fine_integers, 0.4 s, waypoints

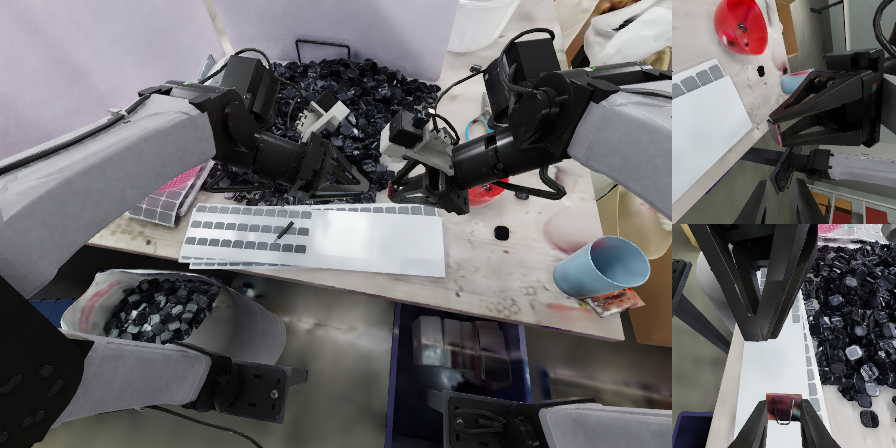R 300 -26 175, 1 76 -65, 100 0 1, 25. L 287 36 196, -1 -90 -44, -26 -42 87, 21. Camera 56 5 553, 43 13 -90, 13 -99 -8
30042,-2626,17498,-17103,-17120,-7970,2462,28738,3565,19563,20068,-2687,1513,2073

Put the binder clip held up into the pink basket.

29462,-2624,16988,-17516,-17711,-6960,1984,30332,1938,18818,20951,743,330,1950
